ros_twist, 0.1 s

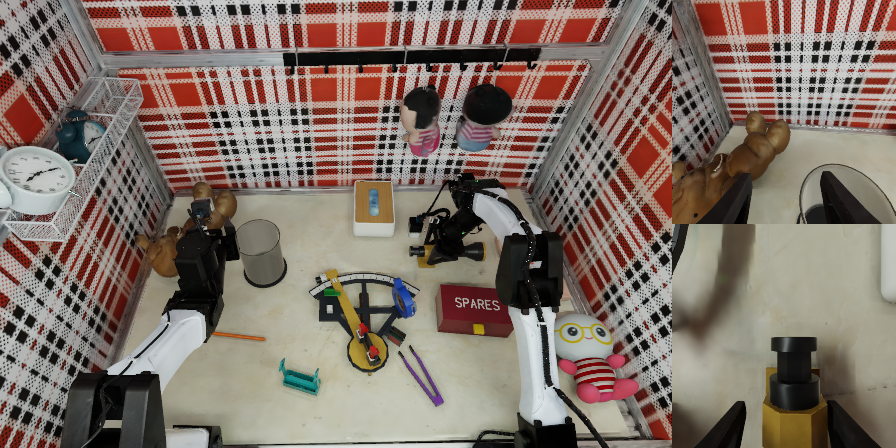R 484 -197 44, -1 44 -90, 100 -3 -3, 57. L 428 313 248, 98 13 -17, 13 -99 -3, 46. Camera -124 52 898, 64 0 -77, -1 -100 -1

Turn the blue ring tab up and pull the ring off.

right_twist: {linear: {x: -0.001, y: -0.012, z: 0.024}, angular: {x: 0.00, y: 0.00, z: 0.00}}
right_gripper: {position: 0.058}
left_twist: {linear: {x: 0.043, y: -0.115, z: 0.009}, angular: {x: 0.08, y: 0.46, z: -0.59}}
left_gripper: {position: 0.046}
